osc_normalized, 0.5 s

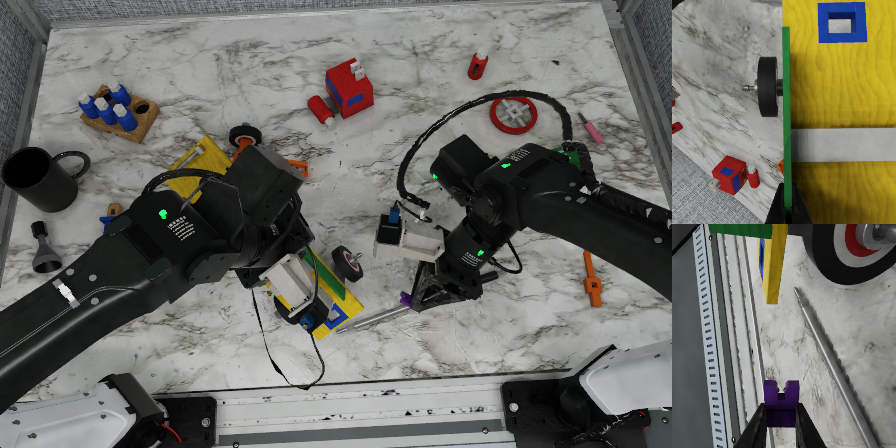R 142 -89 99, -40 52 -76, 82 -15 -55, 19. L 207 73 165, 28 -37 -89, -41 79 -46, 4. Camera -24 27 790, 38 -1 -93, -5 -100 -1

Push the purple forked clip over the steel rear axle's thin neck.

[0.176, 0.106, -0.118, 0.360, -0.085, 0.106, 1.00, 0.000, 0.000, 0.000, 0.000, 0.000, 0.000, 1.00]
